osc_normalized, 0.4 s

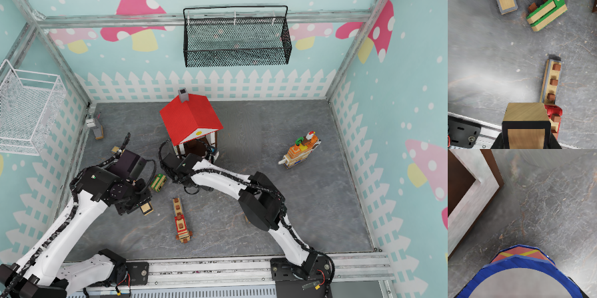R 327 9 62, 44 -26 -86, -52 -85 -1, 72. L 185 204 183, 16 -11 -98, 47 -86 18, 31. Camera -105 -27 986, 51 -3 -86, -3 -100 2

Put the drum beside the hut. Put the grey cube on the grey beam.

[-0.002, 0.000, 0.002, 0.009, -0.003, -0.002, 0.32, 0.000, 0.000, 0.000, 0.000, 0.000, 0.000, 1.00]
